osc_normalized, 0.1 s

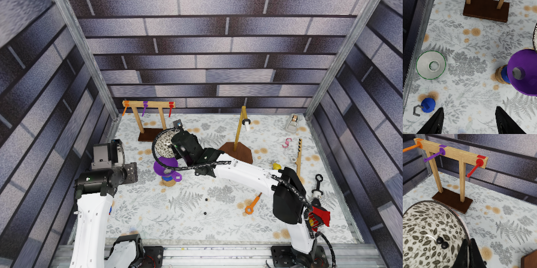R 387 145 234, 83 34 -44, 41 -91 7, 5. L 239 334 229, 56 8 -82, 13 -99 0, 60. Camera -120 59 893, 63 0 -78, 0 -100 0

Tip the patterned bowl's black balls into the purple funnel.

[-0.024, 0.003, -0.002, -0.022, -0.082, -0.001, 1.00, 0.000, 0.000, 0.000, 0.000, 0.000, 0.000, -0.31]
